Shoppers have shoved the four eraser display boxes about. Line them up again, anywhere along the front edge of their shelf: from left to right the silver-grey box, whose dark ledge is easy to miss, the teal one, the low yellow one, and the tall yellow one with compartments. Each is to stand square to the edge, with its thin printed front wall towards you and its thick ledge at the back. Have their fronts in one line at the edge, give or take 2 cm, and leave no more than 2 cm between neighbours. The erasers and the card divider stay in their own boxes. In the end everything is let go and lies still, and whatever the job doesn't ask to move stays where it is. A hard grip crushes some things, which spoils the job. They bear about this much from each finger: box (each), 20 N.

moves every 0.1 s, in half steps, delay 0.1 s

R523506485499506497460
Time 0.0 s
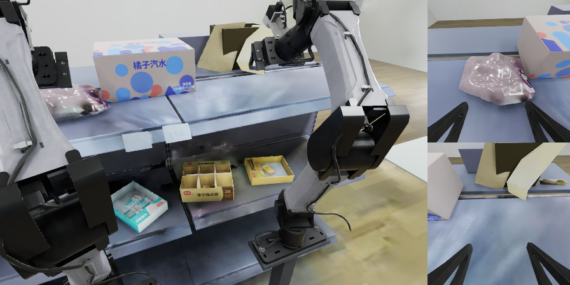C532 R539542416472555579594501533092 L412539370471551581594502533092

R546512471496510494460
R566520453493516491460
R567524438491514490478
R553526435491508490488
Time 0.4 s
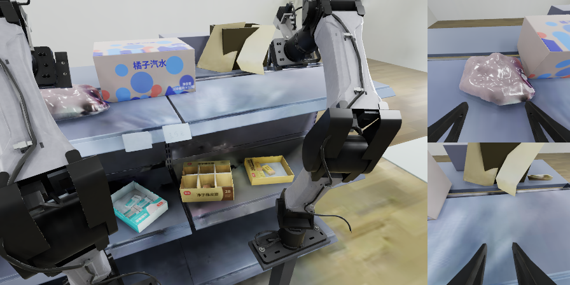C532 R548543414482557580597498524038 L412539370471551581594502533092

R550532433491508490500
R545536434489508489500
R546538432489510489500
R523528451492502493500
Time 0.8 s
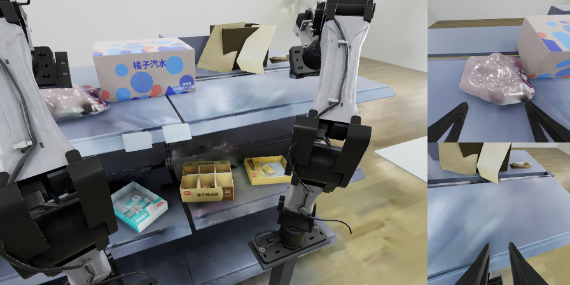C532 R560546404496560580599492511032 L412539370471551581594502533092

R521532452490502494500
R523536451490504494500
R540540442490512494500
R537548444490512494500
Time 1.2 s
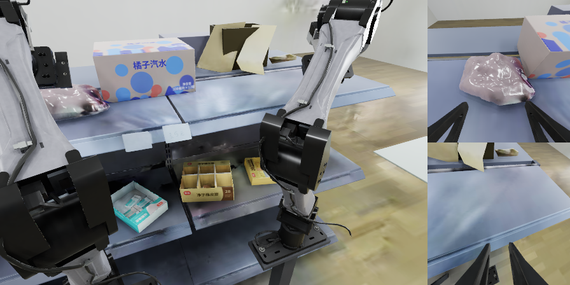C532 R569550397508564577599487500032 L412539370471551581594502533092

R529552447491508495500
R509542467494498498500
R505546476496496500500
R505554483499494502500
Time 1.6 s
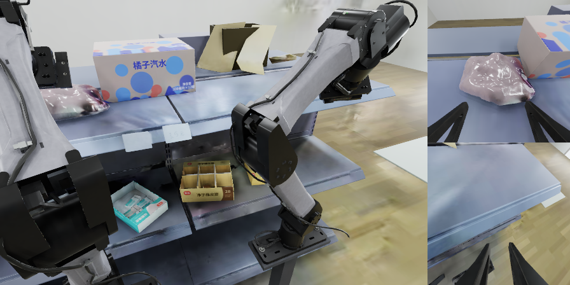C532 R578557389520567571598483489032 L412539370471551581594502533092

R514572486500498506500
R517576494504496506500
R513560505507494503500
R519556512513494501500
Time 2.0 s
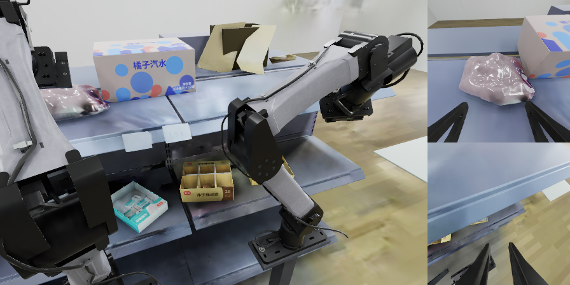C532 R581571385518572567598488487032 L412539370471551581594502533092

R521556517515494499500
R523566518514496501500
R517538517513494499500
R517536517516494498500
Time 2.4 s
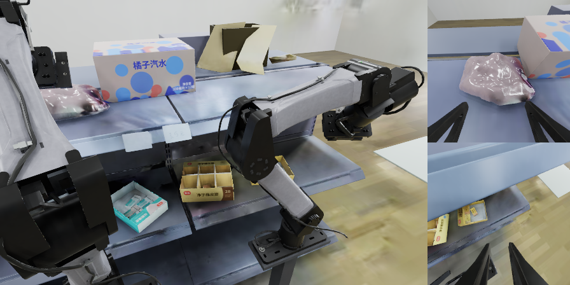C532 R584584386514572568599494486032 L412539370471551581594502533092

R518544520518496498500
R518568520516496504500
R512544518514496501500
R515538523515496499500
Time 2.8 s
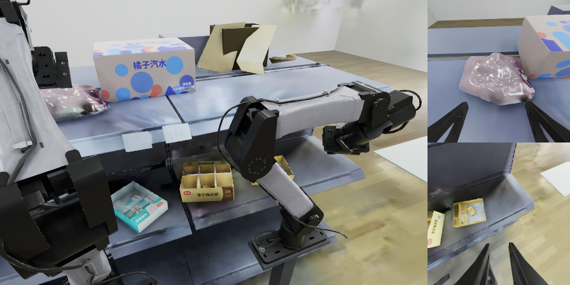C532 R587594387511571570599498487032 L412539370471551581594502533092

R515546527517496500500
R511558528515496506500
R506558534517494507500
R504554545517492507500
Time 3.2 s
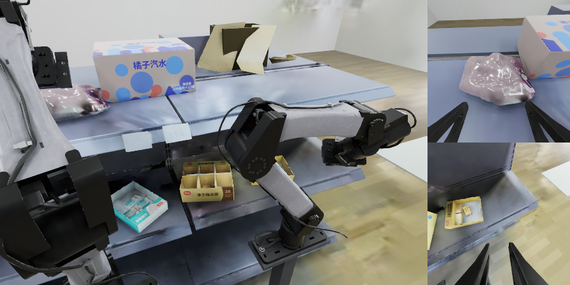C532 R589604389511569572599499487032 L412539370471551581594502533092

R496556561516488508500
R491550572514488508500
R496528561513492505500
R495520562511494504500
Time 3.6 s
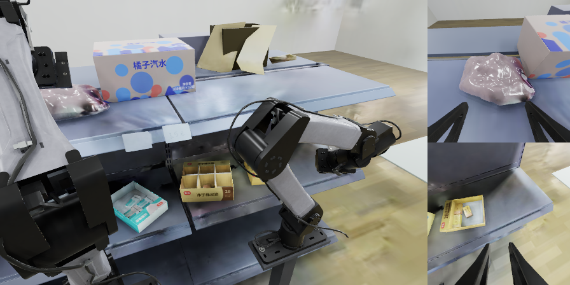C532 R587615397501567574600504494032 L412539370471551581594502533092

R491520567509496504500
R481528576509492505500
R477532577506496507500
R480528578507498505500
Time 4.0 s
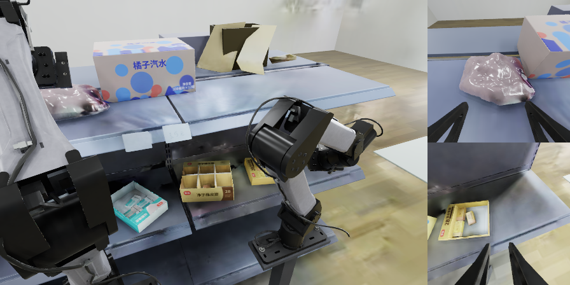C532 R583620407494565576600508502032 L412539370471551581594502533092

R479524582507498503500
R480524578508500501500
R483524571509502499500
R487520561507504498500
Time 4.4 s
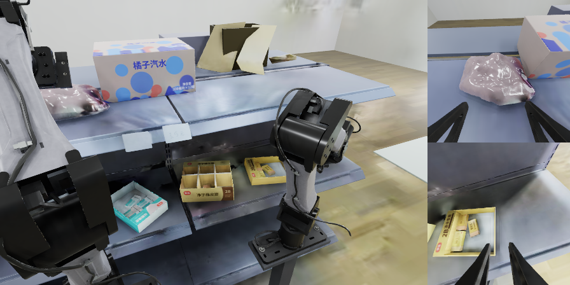C532 R577626418488565575599510507032 L412539370471551581594502533092

R495510545507506498500
R497504540507506498500
R495502535507504498500
R490506531
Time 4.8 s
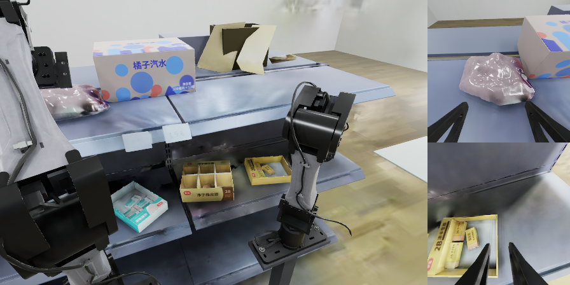C532 R575629425489564576599509507032 L412539370471551581594502533092

R490506526
R495502517
R499506514
R498512510
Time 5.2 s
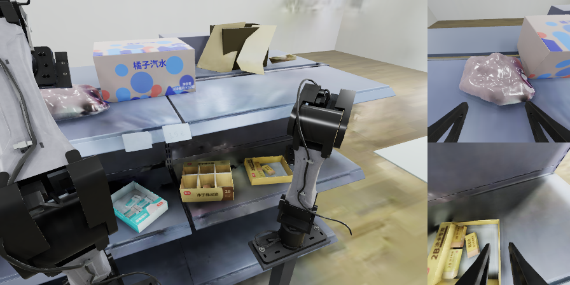C532 R574630428489563577599509507032 L412539370471551581594502533092

R496518509
R493520506
R495514507
R496508505
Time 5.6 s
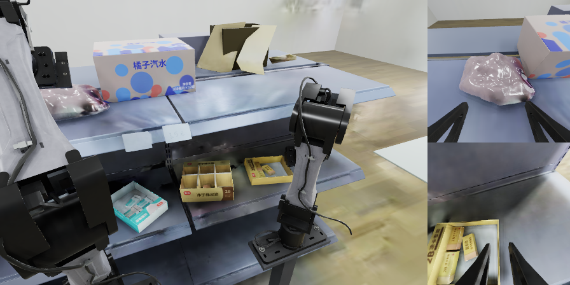C532 R574632429489563577599509506032 L412539370471551581594502533092

R498502506
R496502505
R497502503
R495504502
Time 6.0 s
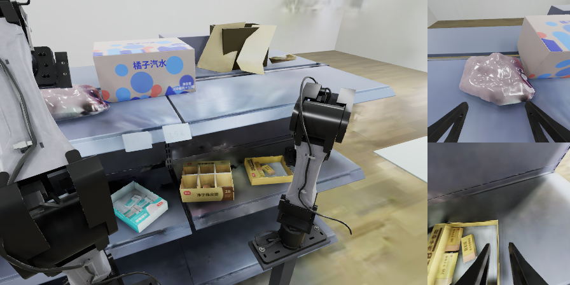C532 R574632429490563577599509506032 L412539370471551581594502533092

R496504500
R497502501
hold
hold
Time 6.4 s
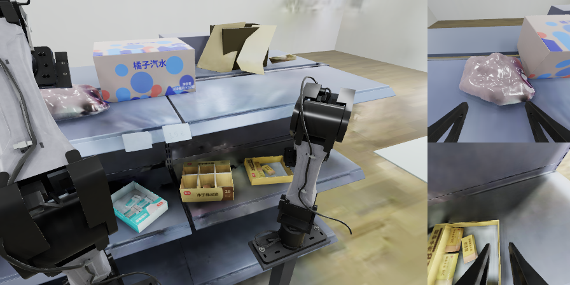C532 R574633429489563577599509506032 L412539370471551581594502533092

hold
R499506502501498496500
R499512502503498497500
R498518499
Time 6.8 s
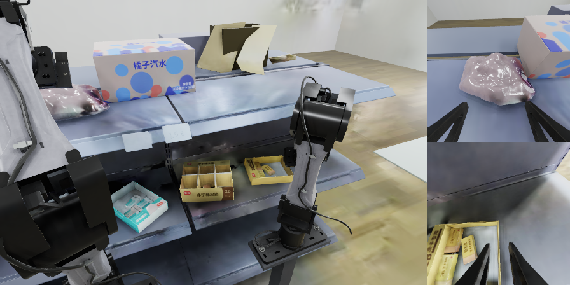C532 R574633430489562578599509506032 L412539370471551581594502533092

R497518497501498498500
R499512497
R500508500
R499512497501496498500
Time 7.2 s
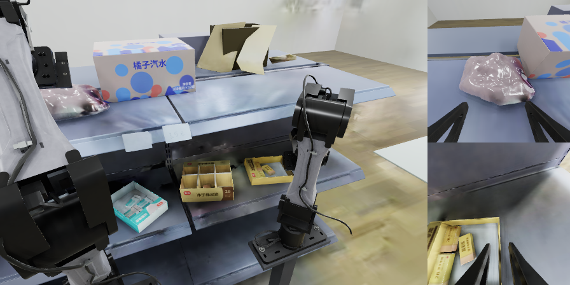C532 R573636429489563577599509506032 L412539370471551581594502533092

R499514497
R500510500
R500504500
hold
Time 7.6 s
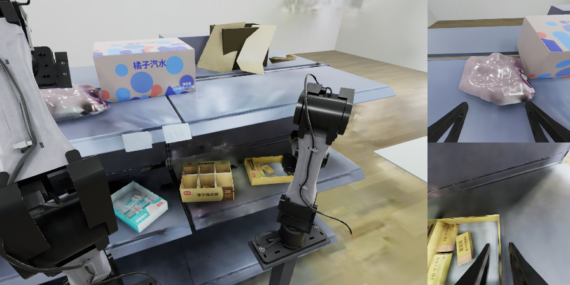C532 R573639429489563577599510506032 L412539370471551581594502533092

hold
hold
R499500497501496498473
R499500497501498498473
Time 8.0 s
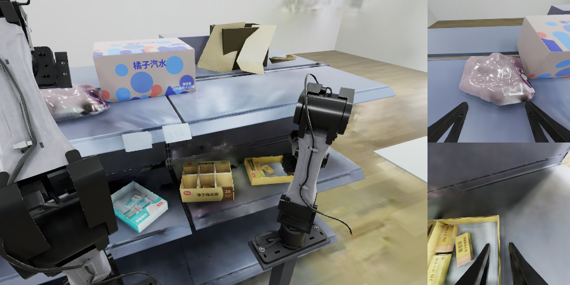C532 R573639429489563577599509507024 L412539370471551581594502533092

R499500497500498500488
hold
hold
hold
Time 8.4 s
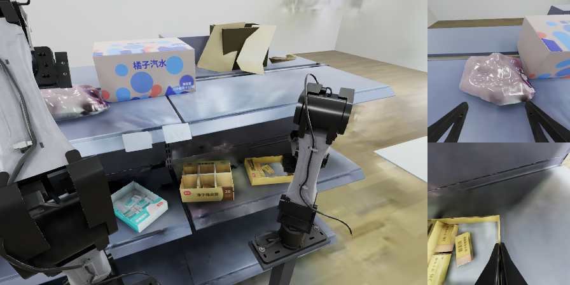C532 R573639429489563577599508507004 L412539370471551581594502533092

R496492499
R496486499
R496480499
R498472499
R499474502
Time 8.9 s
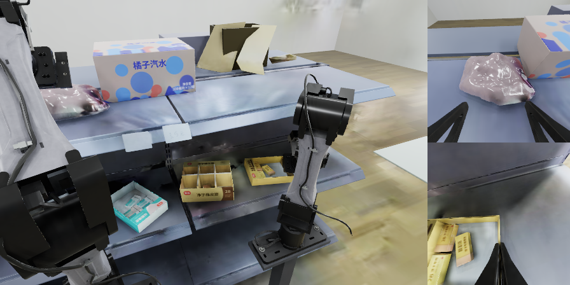C532 R573638428489563576599508508004 L412539370471551581594502533092

R502474507
R505476510
R504474512
R504474512
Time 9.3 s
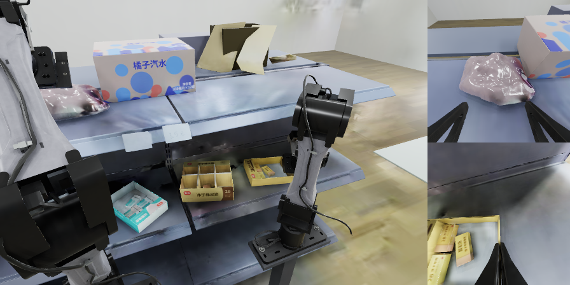C532 R572638427488564576599509508004 L412539370471551581594502533092

R504474512
R506476511
R505484508
R500492504
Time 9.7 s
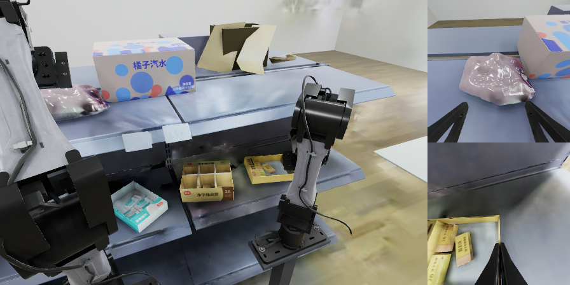C532 R573636428488564576599508509004 L412539370471551581594502533092

hold
hold
hold
hold
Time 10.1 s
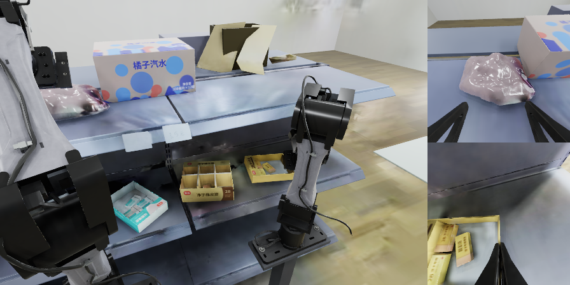C532 R573635428488563576599509508004 L412539370471551581594502533092

hold
hold
hold
R522488504501508498500
R545478507501518498500
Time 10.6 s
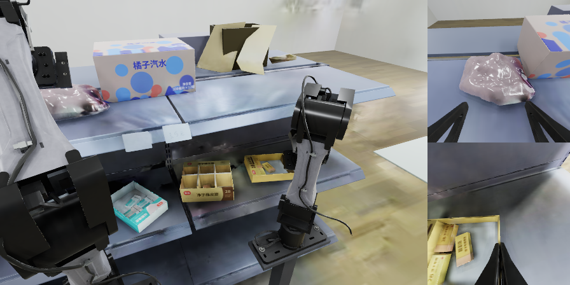C532 R573635429488563577599509508004 L412539370471551581594502533092

R572474507501528498500
R591480503498538499500
R576494497494532500500
R578504494494534500500
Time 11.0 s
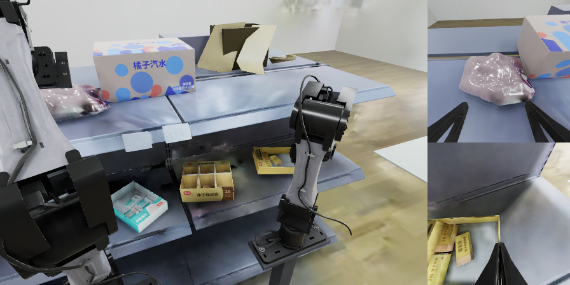C532 R582629431497560580600509497004 L412539370471551581594502533092

R585512490491536501500
R592518489491540501500
R601520490491544501500
R603520489491544501500
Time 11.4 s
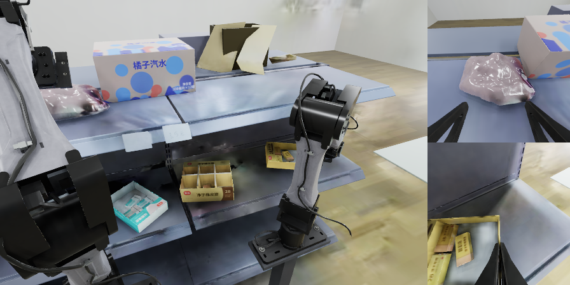C532 R593627431509560579598509482004 L412539370471551581594502533092

R603518489494544498500
R609514491495544496500
R611514490498546495500
R611510492498544495500
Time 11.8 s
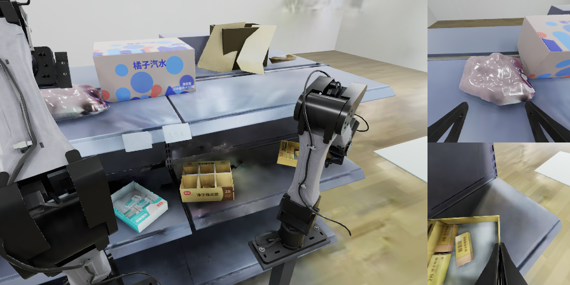C532 R606629430522563574592511464004 L412539370471551581594502533092

R613508490501546492500
R609508491502546490500
R601510490502542490500
R587516491502536490500
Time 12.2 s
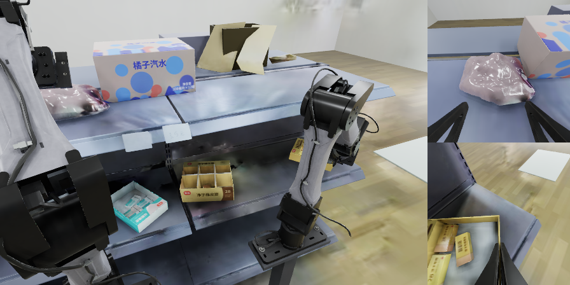C532 R619630429535563569584511447004 L412539370471551581594502533092

R576518493502530490500
R567520494502524490500
R552516494502520490500
R541514494500514489500
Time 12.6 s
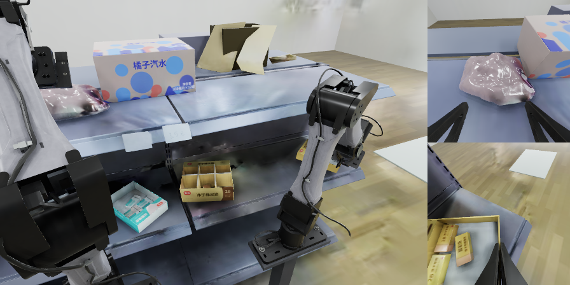C532 R626633429542563565578511439004 L412539370471551581594502533092

R530516495499510491500
R526522495498508493500
R522526493498506495500
R520528493496506494500
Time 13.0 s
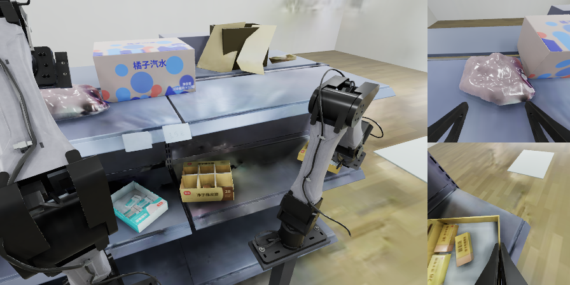C532 R628634429543563565577511438004 L412539370471551581594502533092

R518528492496506494500
R518524492498506495500
R518520492498504493500
R518516492498504493500
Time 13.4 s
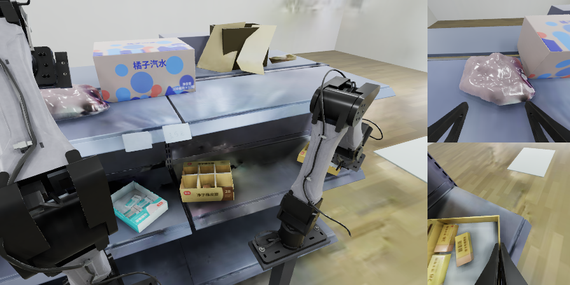C532 R628636429543564564577511437004 L412539370471551581594502533092

R516516491498504493500
R516518493498504495500
R514518492496504494500
R512516492496504494500
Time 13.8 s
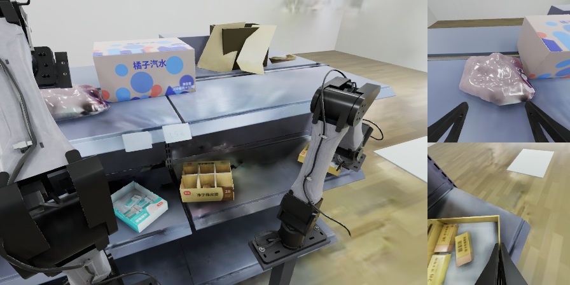C532 R629636429544563564577511437004 L412539370471551581594502533092

R509508493498504495500
R507504494
R503506493
R498508493
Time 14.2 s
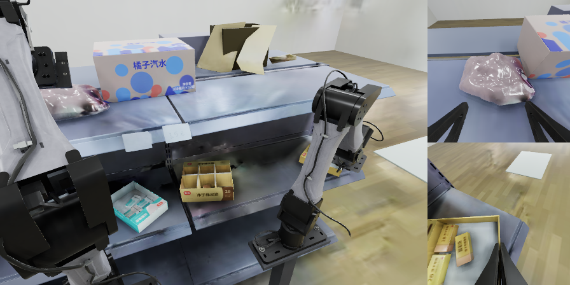C532 R630637429546562564577509436004 L412539370471551581594502533092

R498508495
R499504497
hold
hold
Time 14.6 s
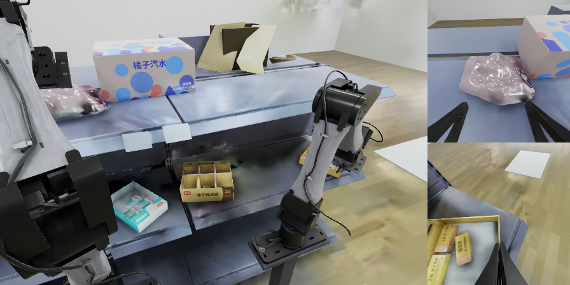C532 R630637428546562563576508436004 L412539370471551581594502533092

hold
R498502499499500502528
R498502499499500502528
R497502501499500502517
hold
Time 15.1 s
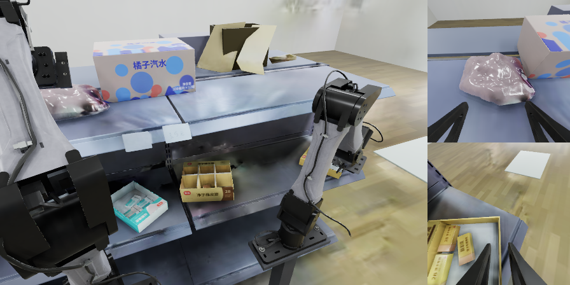C532 R630637428546562563576508436031 L412539370471551581594502533092

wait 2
R498484499
R499466502
R499444502
R501418503
R493410495503498497500
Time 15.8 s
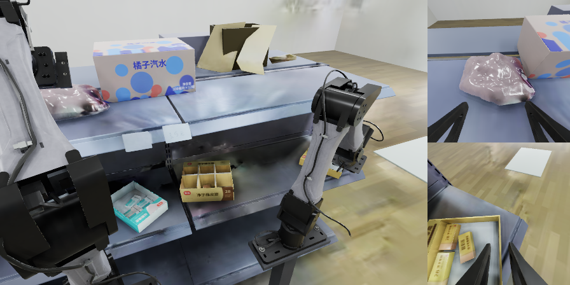C532 R630635428545564562576509436031 L412539370471551581594502533092

R482424485
R459448469502496501500
R443462459499494502500
R419480455499492502500
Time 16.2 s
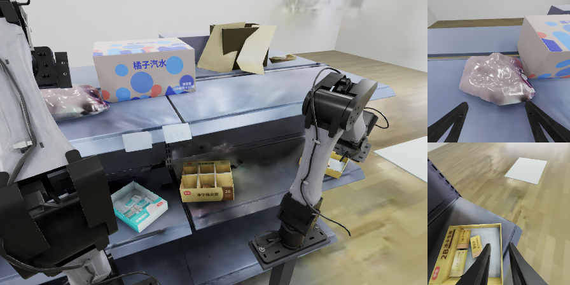C532 R629623426548560565576508436031 L412539370471551581594502533092

R408488460500490500500
R415494471500490500500
R411498480501488498500
R410500484501488496500
